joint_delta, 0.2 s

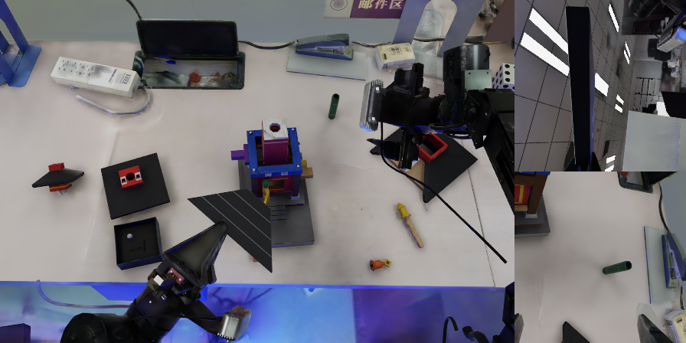R joints 3 108 96 -43 -31 -78, 475 -202 185, 45 53 -71, 88 -15 45, 72. L joints -56 59 20 62 -11 103, 219 48 321, 67 -65 36, 34 -16 -93, 8. Camera 0 -2 862, 48 1 -88, -1 -100 -1

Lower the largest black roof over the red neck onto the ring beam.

R457498459559435542505 L458474477531406509492
